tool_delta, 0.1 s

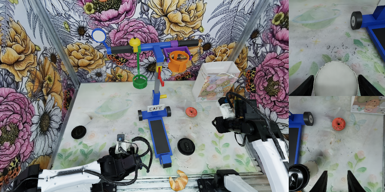R 354 624 354, -10 82 56, 98 0 18, 34. L -107 761 287, -1 57 82, 100 0 1, 75. Camera 860, 0 77 64, 100 0 0

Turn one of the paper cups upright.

R500500500500500500499 L500500500500500500495
